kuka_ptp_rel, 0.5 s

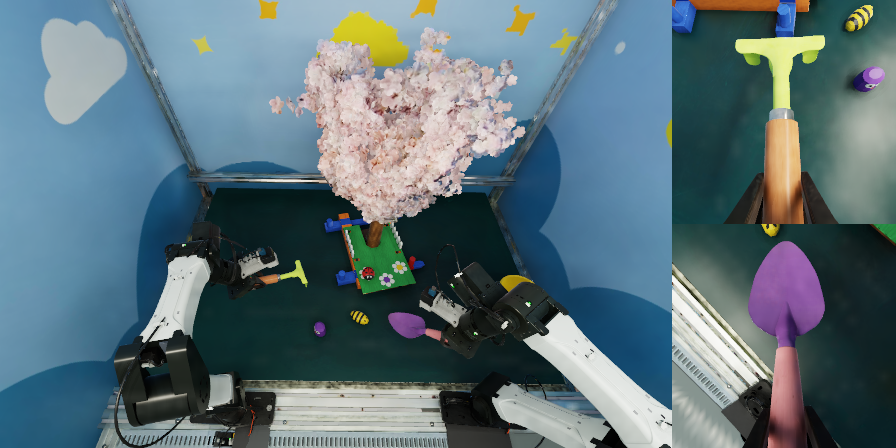R joints 39 55 60 -83 -7 -13, 118 -198 174, 11 21 -97, 75 -66 -6, 22. L joints 11 78 62 -63 35 77, 270 257 153, 27 -53 -81, -93 -36 -8, 22. Camera -126 62 870, 64 0 -77, 1 -100 1

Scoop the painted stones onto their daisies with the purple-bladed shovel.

R: PTP_REL {A1 3.50, A2 0.95, A3 -7.36, A4 11.64, A5 -5.21, A6 -9.52}
R: GRIP(0.0)
L: PTP_REL {A1 -2.59, A2 7.53, A3 4.89, A4 -9.10, A5 -4.13, A6 17.83}
L: GRIP(0.0)
